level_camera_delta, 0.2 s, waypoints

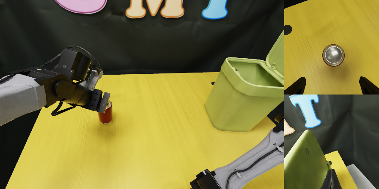R 626 132 432, 8 17 98, 98 19 -11, 0. L -141 388 382, 17 78 61, 96 0 -26, 91. Camera 568, 6 67 74, 100 -8 0

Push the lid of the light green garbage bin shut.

R464494503489505498500 L500500500500500500501
